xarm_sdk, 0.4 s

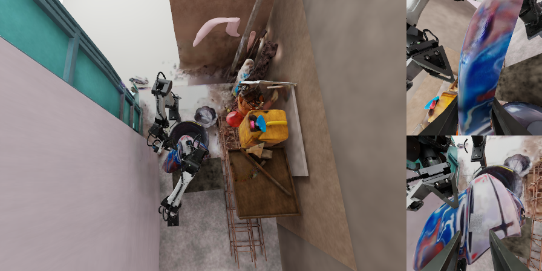R 123 -23 577, -35 43 -83, 94 16 -31, 46. L 41 14 525, 64 -76 -8, -43 -27 -86, 47. Camera 225 -166 1711, 1 23 -97, 100 -3 0
right.set_servo_cartesian([123.2, -23.5, 577.4, -159.7, -27.5, 89.9])
right.set_gripper_position(420)
left.set_servo_cartesian([41.5, 14.2, 524.8, -95.2, -30.3, -137.4])
left.set_gripper_position(423)

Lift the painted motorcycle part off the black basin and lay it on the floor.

right.set_servo_cartesian([122.4, -24.5, 574.3, -159.1, -26.8, 90.1])
right.set_gripper_position(414)
left.set_gripper_position(323)
